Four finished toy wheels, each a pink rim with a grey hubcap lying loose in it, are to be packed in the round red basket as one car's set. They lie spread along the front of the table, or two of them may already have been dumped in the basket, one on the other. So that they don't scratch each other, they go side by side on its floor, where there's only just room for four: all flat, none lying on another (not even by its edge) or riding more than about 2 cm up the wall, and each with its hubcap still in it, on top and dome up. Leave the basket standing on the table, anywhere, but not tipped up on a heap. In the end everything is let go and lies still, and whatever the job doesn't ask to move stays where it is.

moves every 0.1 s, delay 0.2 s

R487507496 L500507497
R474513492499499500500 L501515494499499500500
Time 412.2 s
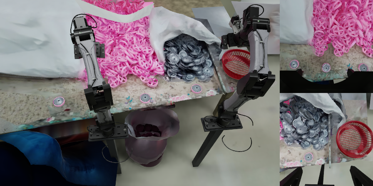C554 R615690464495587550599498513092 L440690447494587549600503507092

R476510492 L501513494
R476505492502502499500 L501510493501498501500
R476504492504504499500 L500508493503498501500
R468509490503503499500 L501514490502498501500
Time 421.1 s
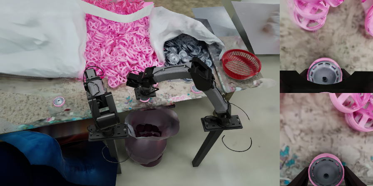C554 R506756432496595531598498521064 L440755428492594533597501523064

R540459514501507500490 L515475493497502498490
R542472513501507499490 L518477496498502499490
R543479513501508499490 L522479498499502500490
R550480515501509499490 L527476502501503500490
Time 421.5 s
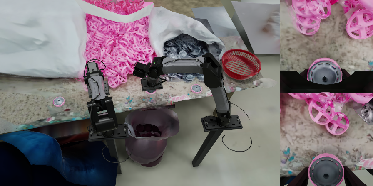C554 R515744436497595531599499513064 L444747428494595532598500518064

R538476516502508502490 L520478502
R536474517503508503490 L520481502502500500490
R537476516503507503490 L522485503502500500490
R543478517503508503490 L528486505502502500490
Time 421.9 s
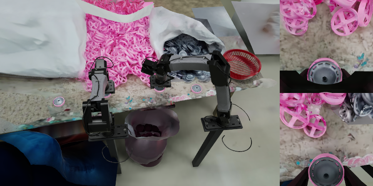C554 R528744440503595530600496505064 L452744429496595531599501512064

R534477517503507504490 L521487505
R532477517504506504490 L520488505501500500490
R533478517504506504490 L522489506501500500490
R541480517503507503490 L528489507501502500490
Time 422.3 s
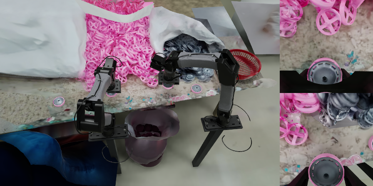C554 R540742444506595529600495495064 L460742430497595532600501506064

R534479516503505503490 L522489507
R532479515504504503490 L521489508502500499490
R534481515503503502490 L523488509503501499490
R541482516503504502490 L530488511503503499490
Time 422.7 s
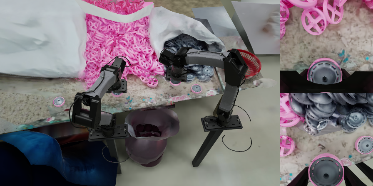C554 R552741449508595529599496485064 L468743430498595530600501501064

R533481515503503502490 L524487511504502499490
R532481513503503502490 L524487513504501499490
R533482513503503502490 L527487514505501499490
R540483514503504502490 L533487515505503498490
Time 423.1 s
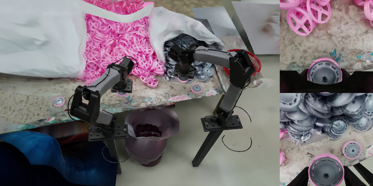C554 R563740454511595529597496476064 L476743431499596528600502496064

R533483512503503502490 L527487514505502498490
R532482511503502502490 L526487515505502498490
R533483512502502502490 L529487515505502498490
R539484514502503502490 L534487515505504498490
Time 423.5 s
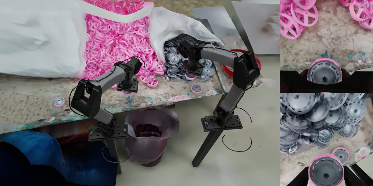C554 R575738458514595528594495468064 L484743432500596528600503492064

R532484512503502502490 L528488513505502497490
R530484510503501502490 L528487514505502497490
R531483512503501503490 L530488514504503498490
R537483514504503503490 L536488515504504498490
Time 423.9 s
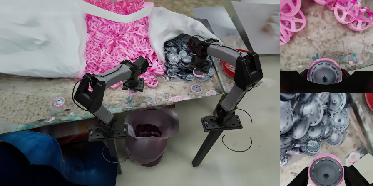C554 R587738462517595526591495460064 L492743434501596529599503487064

R531483512504502502490 L530488513504503498490
R528482512504501502490 L529488512504503497490
R530481514504501502490 L530488512504503497490
R536480517505503502490 L535489513504504498490
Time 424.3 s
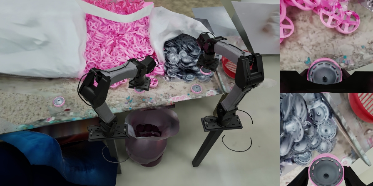C554 R598737466519595524588495452064 L500742436503596529598503482064

R529479517506502502490 L530490512504503498490
R527478520506501502490 L530489512504503498490
R529478523506501502490 L531489512503504498490
R536480525505503502490 L536489513503505498490
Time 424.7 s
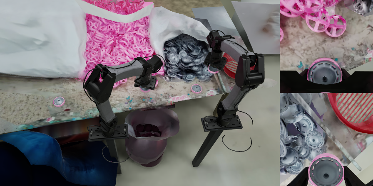C554 R609737468520596521584494445064 L508742437504596529597503477064

R530483521505502501490 L530490510503504498490
R528484520504501501490 L529491509503504498490
R530482522505501501490 L531490509503505498490
R536481525505503501490 L536490511502505498490
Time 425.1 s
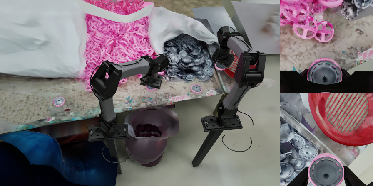C554 R620735472521595521579496439064 L517742439506595529596502472064

R531482520505503500490 L530491509502505498490
R531482520504502500490 L529492508502505499490
R532482520504502500490 L530493507501505499490
R539481523504504500490 L536494508501507499490
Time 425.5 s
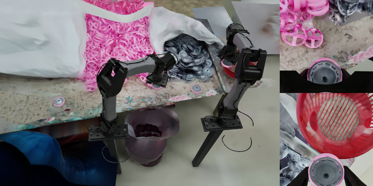C554 R631734477523595520574496433064 L525741442508595530595502469064

R532484516503503500490 L528495505501506500490
R531484514502502500490 L524501504500506500490
R532484514502502500490 L525505505500506500490
R538483517502504500490 L529508508500506500490
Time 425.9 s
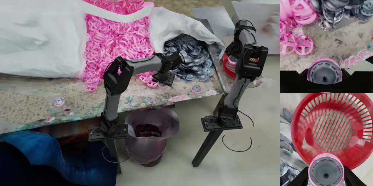C554 R643733483525595520568498427064 L534742444510595530594501465064

R532485512501503500490 L526506507501505499490
R531488512501503500490 L524508507501505498490
R531491513500503501490 L522511508502504498490
R535493515500503501490 L524514510502504497490
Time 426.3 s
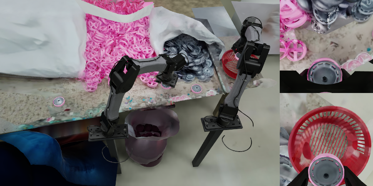C554 R654732488526594519562498422064 L539746445509595529592503462064

R530493511501502500490 L522511508502503497490
R519500507 L519506507502503497490
R509503508501498500490 L517501506502503497490
R508505510 L515500506502503497490
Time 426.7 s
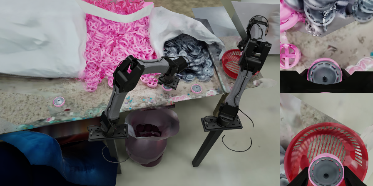C554 R664734492528595517557498418064 L541752447509595529592503461064

R508506512502497500490 L514501505501503498490
R509503513503497499490 L514500504501503498490
R509499512504498499490 L513500504501502498490
R509498511504498499490 L513498504501502497490
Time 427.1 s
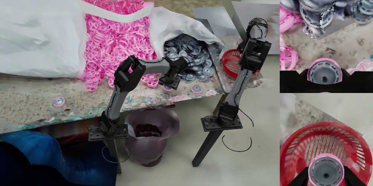C554 R665739493526595514557496418064 L543754447509595529592503461064

R509498510504498499490 L513498504501502497490
R509498510504498499490 L513498504501502498490
R509499510503498499490 L512499503501502498490
R507498508503498500490 L512499503501502498490
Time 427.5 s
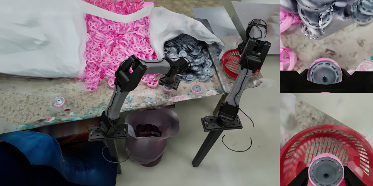C554 R666741495527595515557497418064 L543755448510595529592503461064

R507496507503498500490 L511497503501502498490
R506492506503498499490 L511497503501502498490
R506491506504497499490 L510497502501502498490
R506491506503497499490 L510497502501502498490
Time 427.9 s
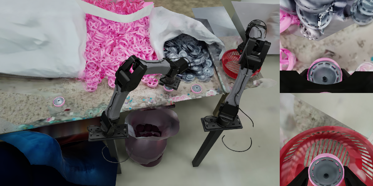C554 R666743495526595514557497418064 L544755448510595529592503461064

R505491506503497499490 L510497502501502498490
R505491505503498499490 L510497502
R505491505503498500490 L509497502
R505491505503497500490 L509497502
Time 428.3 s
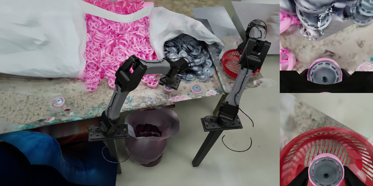C554 R667743496527595515557497418064 L544755448510595530592502461064

R505491505503497499490 L509497502
R505491505503498499490 L509497502
R505491505503498499490 L509497502
R505491504503498499490 L509497501
R505492504503498499490 L508498501
R505492504503498499490 L505499500
R505492504502498500490 L503500500
R505492504502498500490 L502500500
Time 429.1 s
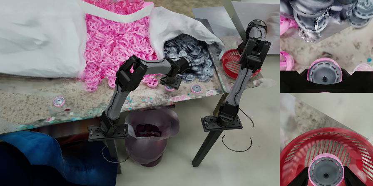C554 R667743496527595515557497418064 L546754449511595530592502460064

R504492503502498500490 L502499500
R504491503502498500490 L502499500
R504491503502498500490 L502499500
R504491503502498500490 L502499500
R504491503502498500490 L502500499
R504491504502498500490 L502499500
R504491504502498499490
R503493503
R501495501
R501495502
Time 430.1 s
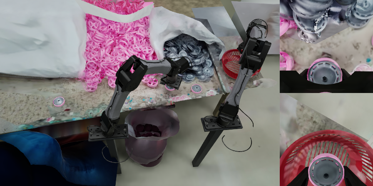C554 R667742497527595516557498418064 L546754449512594531591502459064

R501495502
R501495502
R501495502
R501495502
R501495502
R501496501
R501497500
hold
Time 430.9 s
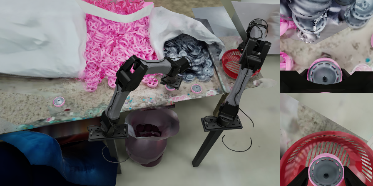C554 R668741497527595517558498418064 L546754449512595530591501459064

hold
R503511500 L501509498
R505524500 L502518497
R507537500 L504521496
R507547500 L502523495
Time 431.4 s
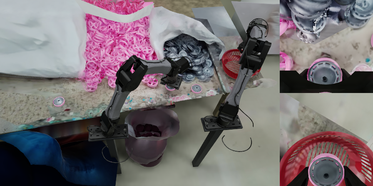C554 R668741497527595518558498419064 L547755449512595530591501459064

R505544501 L498521495
R504536504 L495518496
R502526504 L495515497
R502521505 L494513498
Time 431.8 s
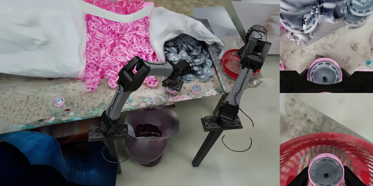C554 R670753496526595516558497418064 L549759448513594530590501457064

R501519502 L494512497499498501522
R500519501 L493512497499498502522
R499518499 L492511496499498502515
R499516498 L492511496499498502500
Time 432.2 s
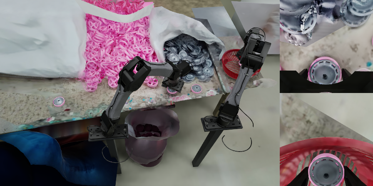C554 R671757497527594518558499419064 L550760448514594531590500457084

R498514497500500501516 L492495496
R498512497499500501516 L491480496
R498511497499500501512 L491477496
R499511497 L487464496
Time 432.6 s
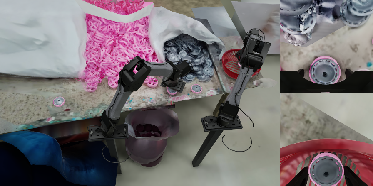C554 R671758498528594518558499419073 L550760448514594531590500457084

R499511497 L481455495500497501500
R498511497 L476445494500496500500
R498510497 L479448496501496499500
R497500496 L470456495501495499500
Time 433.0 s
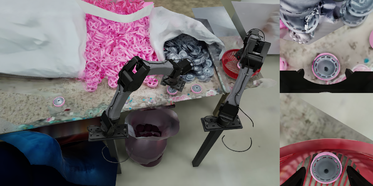C554 R671758498527594518558499419079 L548755447512595529590502457084

R497490494 L457468494500492500500
R496480492 L444475493499490501500
R496479493 L449483493499491502500
R496465495 L450488492499491502500
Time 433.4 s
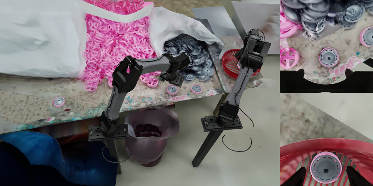C554 R670758497527595517558498419079 L544744447514594531591500459084

R496452496502499499500 L449494491499491501500
R495441497 L441497490499490501500
R494446496 L451494494500491500500
R483452490502496500500 L456492495501491499500
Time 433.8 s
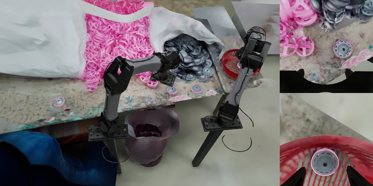C554 R670753497526595516558497419079 L530742444509595530593502465084

R472460483500493500500 L455493494501492499500
R464462479499491501500 L447497492501491499500
R465469483500491501500 L456495494502492499500
R460481481499490501500 L458495494502493498500
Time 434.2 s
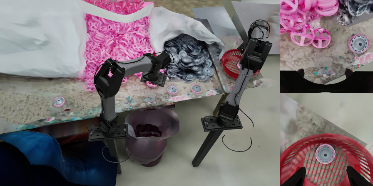C554 R669741496527594519560499420079 L517741443506595530596502472084

R456493477499489501500 L458496493502494499500
R451499474498488501500 L449499491501492499500
R460495483501490500500 L458497493501494499500
R463491488504489499500 L459498492501494499500
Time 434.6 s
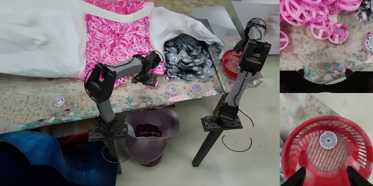C554 R658737490524595519567498426079 L505741442505595531598502480084

R463492488505489499500 L457500490500495500500
R457494484505488499500 L449502487500494500500
R464493489505490499500 L458501488500495500500
R464493489505490499500 L459501486500496500500
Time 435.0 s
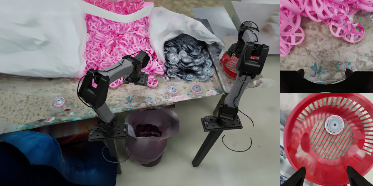C554 R646737485521596519575497434079 L492740442503595532599501487084

R464495488505490500500 L457503485498496501500
R458498483504488500500 L450505483498494501500
R465496486504490500500 L459504483498496501500
R465495487505490500500 L461505481498497501500
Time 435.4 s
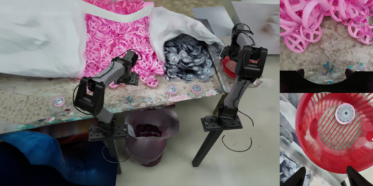C554 R635737480519596522582497443079 L480739442501594535600501494084

R463497486505490500500 L460506481497497500500
R457499481504489500500 L453506480497495500500
R465498485504491500500 L464506481497497500500
R467497485504493500500 L466506480497499500500
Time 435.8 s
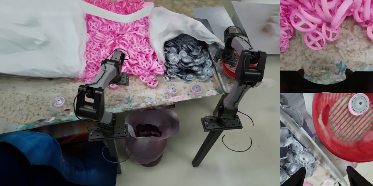C554 R624738476516596525588498453079 L466739441499594535600501502084

R467499484504493500500 L465507480497499500500
R460500480504492500500 L457507479497496500500
R469499483504494500500 L469506480498498499500
R471499484504495500500 L471506481498499499500
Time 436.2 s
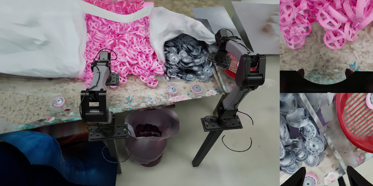C554 R612738471512596527594498465079 L453739439496594534600502509084

R470500483504496500500 L470506481498499498500
R463501479503494500500 L463506480498497498500
R471500483504496500500 L473506483
R474500483504496499500 L475505486498500498500
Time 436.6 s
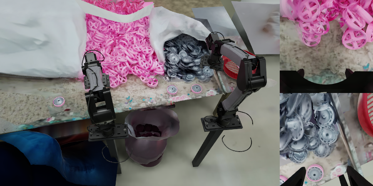C554 R600739466508596528597499476079 L439739436493594534599502515084

R473501481503496499500 L472503489499500498500
R466501478503494499500 L463501489500497498500
R474500482503496500500 L471498494
R476501481503497499505 L471496496502499500500
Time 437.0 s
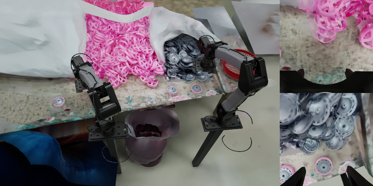C554 R588739462505595529599499487079 L428741432492595530598501521084

R475502480503497499505 L468496496503498500500
R468502477503494499500 L459496495503496500500
R476503481502496499500 L468496497503497500500
R477504483502497499500 L468495498504498501500
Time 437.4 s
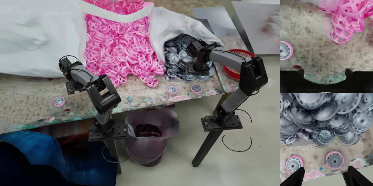C554 R577739456501595531600500497084 L417741430492596528597500526084

R474505483502496499500 L466494498504497501500
R467506481502494499500 L457495496504495501500
R473504486502496499500 L466496498504496501500
R472506492503497500500 L468502499504497501500
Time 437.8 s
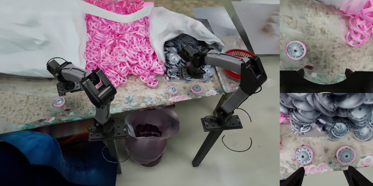C554 R567740450498595530600499508084 L405741428491596528595500531084

R469508496504497501500 L467506500503497501500
R464512495505496501500 L461509501503496501500
R470510497505498502500 L468507501503497501500
R478511503505500502500 L477510503504498502500
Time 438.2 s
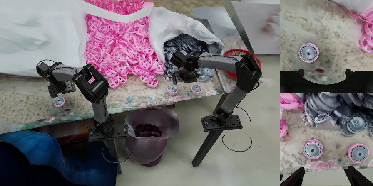C554 R557744445497596528599498517084 L394744427490596527594500535084

R484512509505503503500 L485511505504499502500
R487515510505503502500 L488514506504499501500
R489515508504503502500 L490515504503499500500
R492513506504502501500 L492514502503499500500
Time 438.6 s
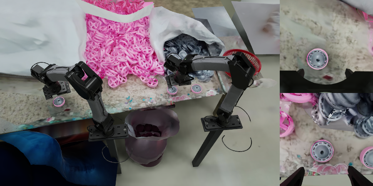C554 R551749445496596529598498520084 L387748428488595528593501537084

R494512504504502501500 L494511501503499500500
R496512503503502500500 L496510500503499500500
R498513501503502500500 L498511499
R499514500502502499500 L499512498
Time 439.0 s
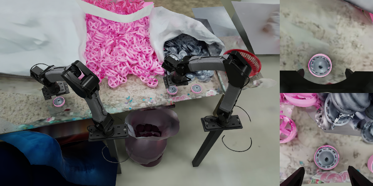C554 R548752447494595530598500520084 L384751430487595528593501537084

R500514500502502499500 L500514497502499498500
R501513499502502499500 L502512496501499497500
R502510498502502499500 L503510496501499497500
R503508497502502498500 L505508495501499497500
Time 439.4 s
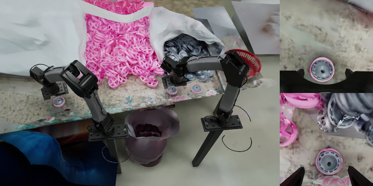C554 R546754448494595530598500520084 L382753431486595529593502537084

R504507497502502498500 L505506495502499498500
R504507497502502498500 L504505495
R504506497502502498500 L505505495501498498500
R504506497502502498500 L506506495501498497500
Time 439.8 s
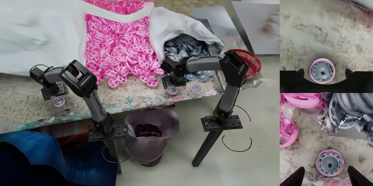C554 R546755448493595531598500520084 L381754431486595529593502537084

R504506497502502498500 L506506494501498497500
R504506497502502498500 L506506494501498497500
R505507497502502498500 L506506495501498497500
R504506497 L506506494501498497500
R504504499 L506506495501498497500
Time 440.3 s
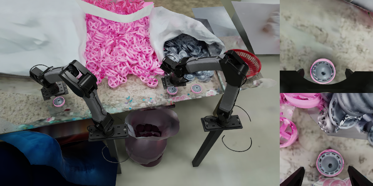C554 R546755448494595531598500520084 L381754431486595530593502537084

R502502500 L506506495501499497500
R502502500 L506506494501498497500
R502502499 L506506494501498497500
R502502499 L506506495501498497500
